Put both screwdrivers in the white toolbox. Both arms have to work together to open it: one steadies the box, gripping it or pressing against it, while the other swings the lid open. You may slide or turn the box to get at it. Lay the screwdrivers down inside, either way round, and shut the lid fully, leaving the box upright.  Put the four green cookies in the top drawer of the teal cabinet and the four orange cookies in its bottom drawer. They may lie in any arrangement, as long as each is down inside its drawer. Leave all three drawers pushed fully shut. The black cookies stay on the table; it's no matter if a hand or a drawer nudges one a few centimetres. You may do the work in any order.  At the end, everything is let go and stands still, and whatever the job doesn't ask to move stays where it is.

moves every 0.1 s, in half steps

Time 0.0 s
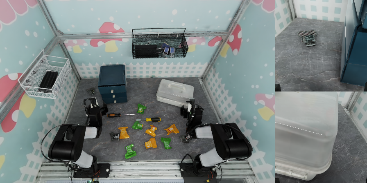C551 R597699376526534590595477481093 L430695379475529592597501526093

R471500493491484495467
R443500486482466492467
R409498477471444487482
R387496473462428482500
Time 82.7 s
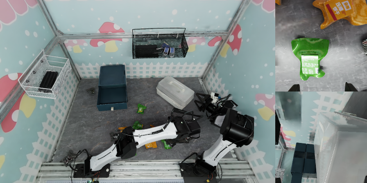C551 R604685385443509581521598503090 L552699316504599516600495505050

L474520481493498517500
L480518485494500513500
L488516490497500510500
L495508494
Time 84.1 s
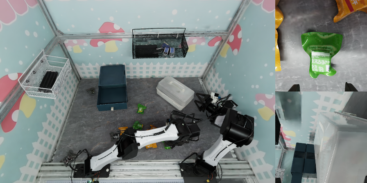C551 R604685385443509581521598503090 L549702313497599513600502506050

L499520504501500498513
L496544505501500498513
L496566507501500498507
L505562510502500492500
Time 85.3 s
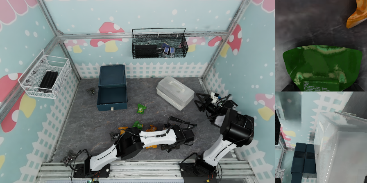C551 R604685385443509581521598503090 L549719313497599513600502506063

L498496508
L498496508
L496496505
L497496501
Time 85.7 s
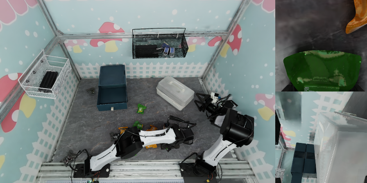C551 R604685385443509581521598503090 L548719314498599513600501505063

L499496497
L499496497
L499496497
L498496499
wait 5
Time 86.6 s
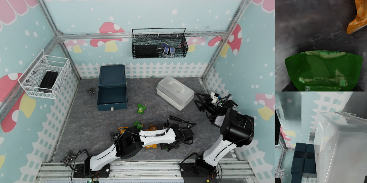C551 R604685385443509581521598503090 L548719314498599513600502505063

hold
hold
hold
hold
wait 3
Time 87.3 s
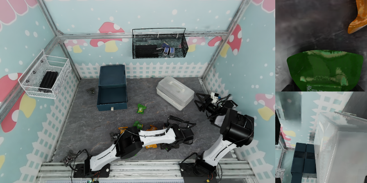C551 R604685385443509581521598503090 L548719314497599513600502505063

L503500499501500498460
L503500499501500498460
L502500501501498498460
L502502501500498500471
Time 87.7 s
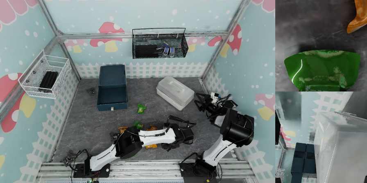C551 R604685385443509581521598503090 L548718314498599514600502505030

L502504501500498500472
L502504501500500500472
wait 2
L500470500
L498436499
L481396515506498495490
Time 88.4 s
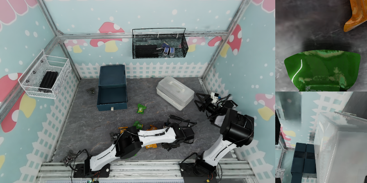C551 R604685385443509581521598503090 L549714314499599514600501505030

L459372529508498494490
L428360549513498492490
L407358569517498493490
L395368580519500493490
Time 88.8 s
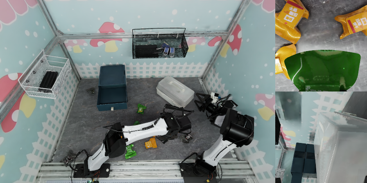C551 R604685385443509581521598503090 L540691322507598521599491508030

L399376581521502494490
L403382576521504494490
L405384575520506496490
L402388578520506496490
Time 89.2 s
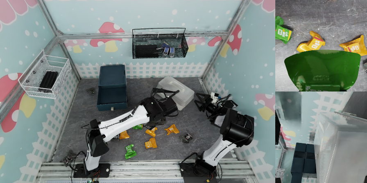C551 R604685385443509581521598503090 L525670335513594531598484509030

L401390582520506496490
L396398591518506495490
L391406594518508497490
L383432597515508500490
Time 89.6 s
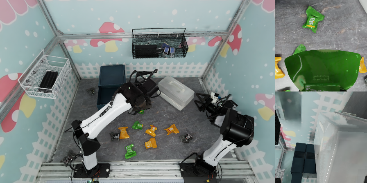C551 R604685385443509581521598503090 L506655351514590541597480510030

L383454597510512503490
L388478597505514504490
L393490599503516503490
L402498597503516503490
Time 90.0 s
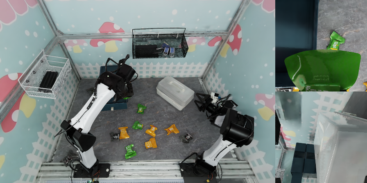C551 R604685385443509581521598503090 L483651367509590543598484513030

L412500598504518501490
L437520587504518501490
L459546577499518502490
L487572555496518501490
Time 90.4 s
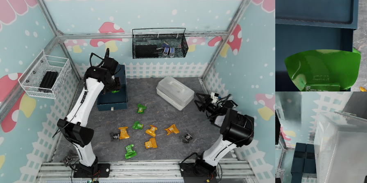C551 R604685385443509581521598503090 L467653378507590543598486512030

L504590541496516499490
L515600532494512498490
L516588528499508496490
L518566531506506494490
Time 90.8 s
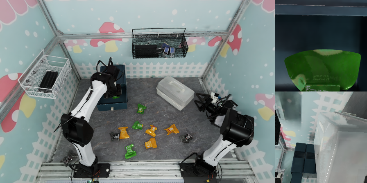C551 R604685385443509581521598503090 L467671379505594534599491509030

L518560531509506492490
L516530528511504491490
L514504528514504490490
L515484526514504490490
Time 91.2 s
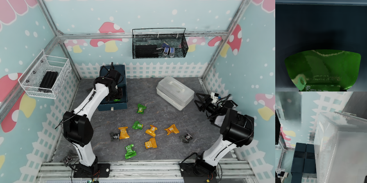C551 R604685385443509581521598503090 L467678380506594534599491508030

L512484521511504491490
L510488516509504492490
L510490514507504492490
L509492511506502494490
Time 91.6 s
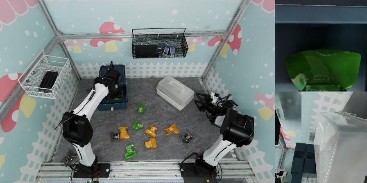C551 R604685385443509581521598503090 L468677382508593537599488507030

L506494506
L503498503
hold
hold
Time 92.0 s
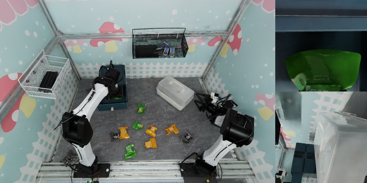C551 R604685385443509581521598503090 L469676383510592538599487506030

hold
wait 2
L498502499499500502522
L498502499499500502522
L498500499499500502520
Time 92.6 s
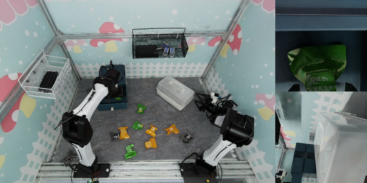C551 R604685385443509581521598503090 L469676382510592538599487506051

L498500499
hold
hold
L498464493
L496428486500500500500
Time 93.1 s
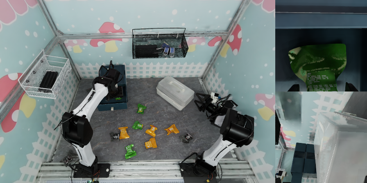C551 R604685385443509581521598503090 L469674382510592538599487506051

L498390487507500498500
L498378485509500497500
L504414461
L508448440494498500500
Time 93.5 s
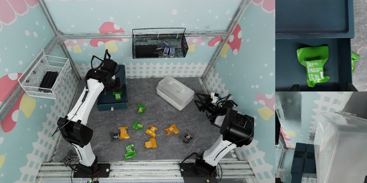C551 R604685385443509581521598503090 L469655381513588546599483505051

L517490407485494500500
L530504384482492498500
L537520356480486496500
L539530344478482497500
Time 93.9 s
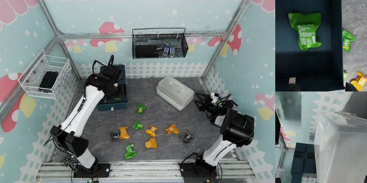C551 R604685385443509581521598503090 L475655363513591540598483505051

L537558342475480500500
L535576348472478502500
L532604359467476506500
L531618369466474508500
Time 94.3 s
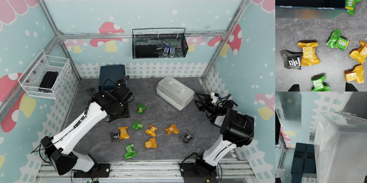C551 R604685385443509581521598503090 L481664339512595529599485509051

L529628381465472510500
L529634389469474511500
L532626399472474508500
L535620402474476504500
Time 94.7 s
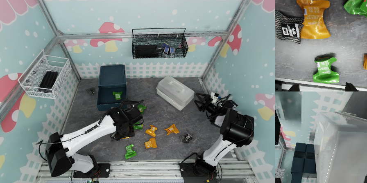C551 R604685385443509581521598503090 L485688317501599510599498517051

L534600418477478501500
L530586432479480502500
L521556459482482503500
L514534477489486503500
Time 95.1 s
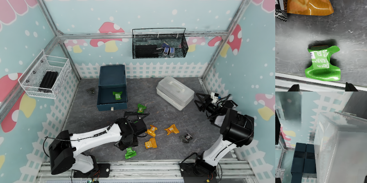C551 R604685385443509581521598503090 L489699308501600503597498522051

L506516487492490504500
L499514489492492504500
L495514488492494506500
L493514487493496508500
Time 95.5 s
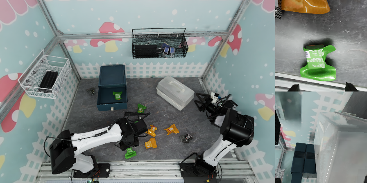C551 R604685385443509581521598503090 L490700308502600502597497525051

L493512489493496508500
L493508489496498507500
L492504493
L494502494
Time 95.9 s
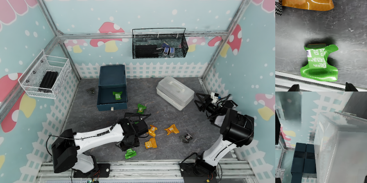C551 R604685385443509581521598503090 L490701307500600500596500527051

L493500496
L494500498
hold
hold
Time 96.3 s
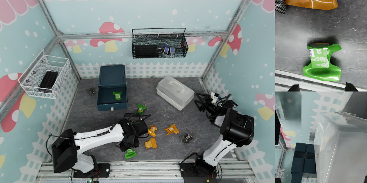C551 R604685385443509581521598503090 L489701307499600500596501527051

hold
hold
hold
L501526504501508498518
L500554508500516500518
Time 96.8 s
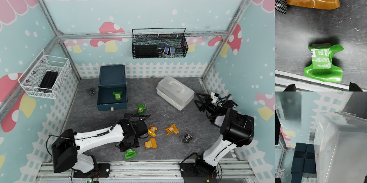C551 R604685385443509581521598503090 L488703306498600499597502525064

L503574511501520498510
L514576517502520494500
L521566519505514491500
L526558519506510487500
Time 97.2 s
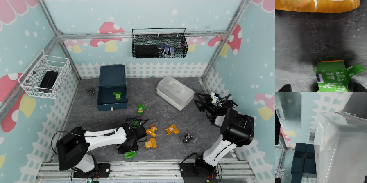C551 R604685385443509581521598503090 L486715306494600497598506518069

L528536517506506487500
L524518516506504489500
L524504516506502489500
L517500512504502493500
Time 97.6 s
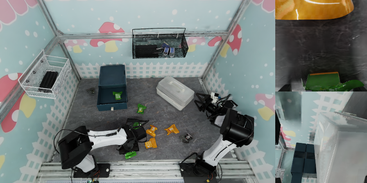C551 R604685385443509581521598503090 L487718307497600499599503517069

L513500511502502494500
L510500509
L510500507
L509500505
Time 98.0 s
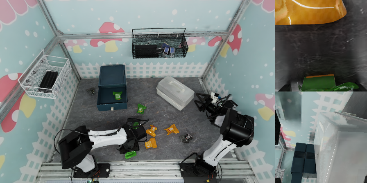C551 R604685385443509581521598503090 L488719307498600499599502516069

L505498504
L504498501
L504498501
L504498501
L504498501
L502498501
L502498501
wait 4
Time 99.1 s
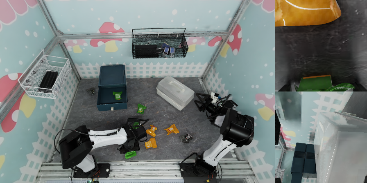C551 R604685385443509581521598503090 L489719308499600499599501516069

hold
L500498500500500500460
L500500500500500500460
L500500500500500500460
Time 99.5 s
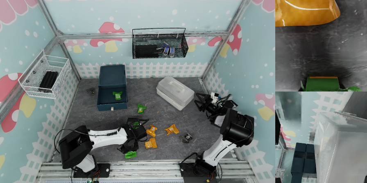C551 R604685385443509581521598503090 L489719308499600499599501516031

L498500499500500500470
L500500500500500500471
L498500499500500500471
L498500499500500500471
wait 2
L499466502
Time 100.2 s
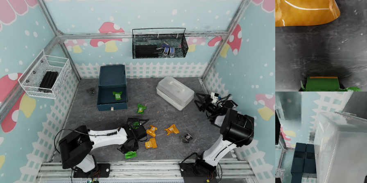C551 R604685385443509581521598503090 L489719308499600499599501516031

L499434504
L494386525509500497490
L484356543517500493490
L468344561525500495490
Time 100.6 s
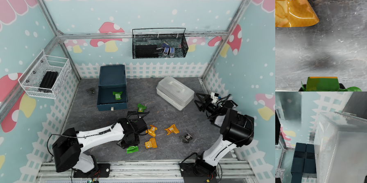C551 R604685385443509581521598503090 L492701313507600505598493517031

L457348570530502499490
L453356575533504502490
L453358577535506503490
L453356582535506501490
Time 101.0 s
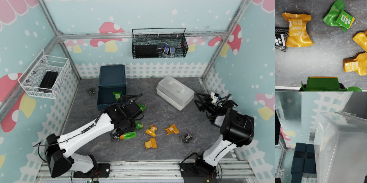C551 R604685385443509581521598503090 L488677327512597521597484517031

L457354585538506499490
L452360594535506501490
L448372599534506504490
L435406612526508510490
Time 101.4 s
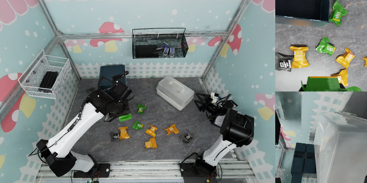C551 R604685385443509581521598503090 L482653343517590540596475515031

L427436618520510517490
L418474619510512522490
L419496617503514524490
L423516610497516522490
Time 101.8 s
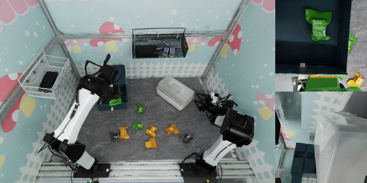C551 R604685385443509581521598503090 L467648363508589544597484516031

L427524605497518522490
L441538586494518519490
L455546570493516517490
L475562545488514511490
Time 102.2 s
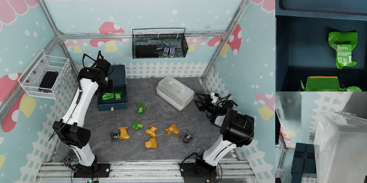C551 R604685385443509581521598503090 L456656375501593537599494513031

L490572532487510508490
L500580521486508504490
L503588518484506503490
L503588518484504503490
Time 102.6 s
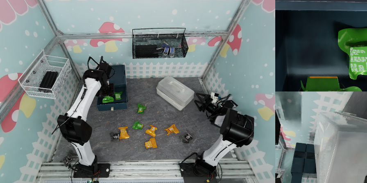C551 R604685385443509581521598503090 L455668376498596527600499510031

L503584518487502502490
L503556518493502502490
L503532516
L503512516
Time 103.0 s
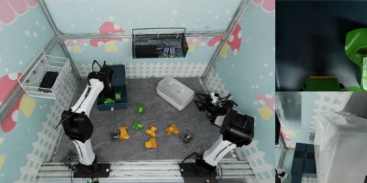C551 R604685385443509581521598503090 L455676377497598521600501509031

L502508513
L501508511
L501508511
L501508509
